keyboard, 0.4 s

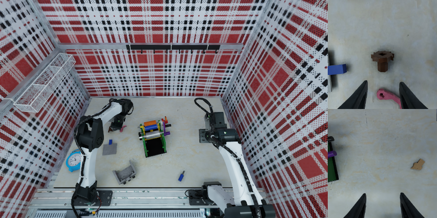R 225 677 381, -1 87 50, 100 0 1, 50. L -337 824 537, -49 87 2, 0 -2 100, 47. Camera 879, 0 76 65, 100 0 0

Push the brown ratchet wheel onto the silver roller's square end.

L> f3 q1 x1
